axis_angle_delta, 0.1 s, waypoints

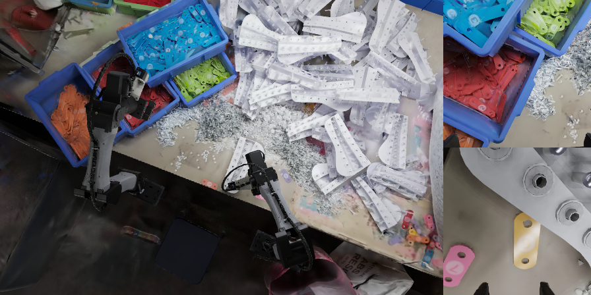R 207 -122 53, 2 2 -100, 81 58 3, 38. L 271 350 313, 47 0 -88, -3 -100 -1, 93. Camera 51 -40 1408, 16 7 -98, 41 -91 0

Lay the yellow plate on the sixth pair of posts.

right position: 0.1 0.3 -0.4; rotation: -0.69 0.47 -0.55 1.4; gripper: 3.9
left position: 0.0 0.0 0.0
